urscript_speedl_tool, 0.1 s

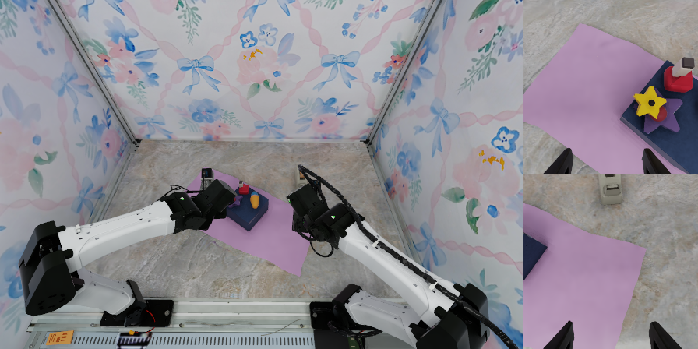R 148 656 354, 6 82 56, 99 -1 -10, 58. L -157 657 411, -6 72 69, 100 2 7, 56. Camera 822, 0 78 62, 100 -1 0

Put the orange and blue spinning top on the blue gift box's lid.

speedl(in_tool([0.000, 0.000, 0.000, 0.00, 0.00, 0.00]), a=5) # right
rq_move(91) # right
speedl(in_tool([-0.012, -0.030, -0.006, 0.00, 0.00, 0.00]), a=5) # left
rq_move(96) # left
